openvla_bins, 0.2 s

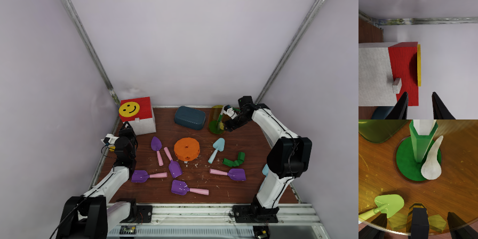R 330 43 825, -14 38 92, 88 -38 29, 79. L -286 33 709, -29 -73 61, 0 -64 -77, 36. Camera 800, -1 -64 -77

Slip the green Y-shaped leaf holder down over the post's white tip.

128 127 126 128 128 128 218 128 128 128 128 128 128 99
